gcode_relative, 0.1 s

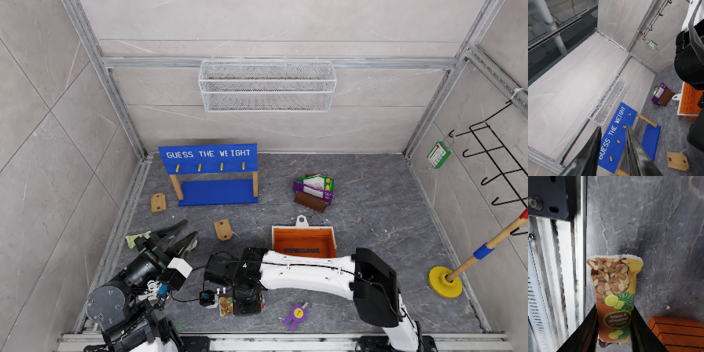R 108 113 71, -1 11 -99, 99 14 0, 32. L 171 221 362, 70 -69 17, -28 -48 -83, 30. Camera -121 65 891, 64 -1 -77, -1 -100 1

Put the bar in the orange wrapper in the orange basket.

T1 G91 G1 X11.3 Y-6.5 Z7.4 A0.2 B-0.5 C-0.5 S0.0
T2 G91 G1 X0.0 Y0.0 Z0.0 A0.0 B0.0 C0.0 S28.7
